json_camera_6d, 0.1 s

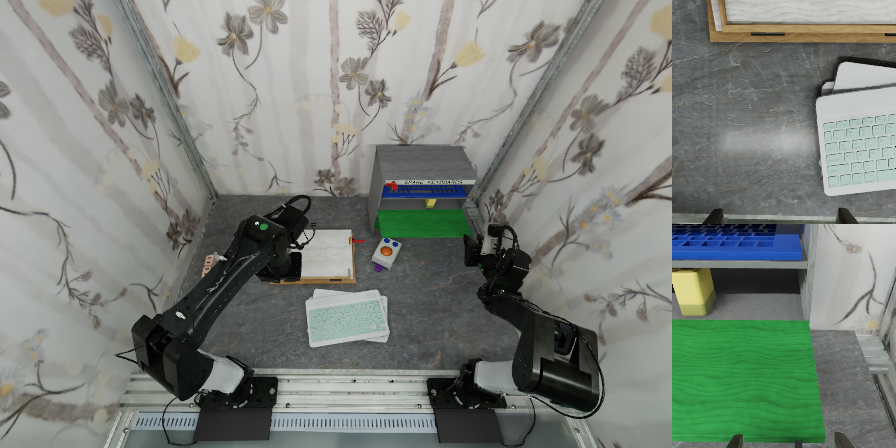R 430 46 858, -5 -64 77, 100 -3 3, 39. L -137 141 734, -2 49 87, 100 0 2, 50. Camera 878, 2 -63 -78
{"right": {"position": [0.430, 0.046, 0.858], "rotation": [-0.003, -0.770, -0.638, 0.999, -0.031, 0.033], "gripper": 0.039}, "left": {"position": [-0.137, 0.141, 0.734], "rotation": [-0.014, -0.874, 0.485, 1.000, -0.003, 0.023], "gripper": 0.050}}

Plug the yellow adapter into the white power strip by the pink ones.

{"right": {"position": [0.403, 0.029, 0.861], "rotation": [0.008, -0.749, -0.663, 1.000, -0.014, 0.028], "gripper": 0.045}, "left": {"position": [-0.137, 0.141, 0.734], "rotation": [-0.014, -0.874, 0.485, 1.000, -0.003, 0.023], "gripper": 0.050}}
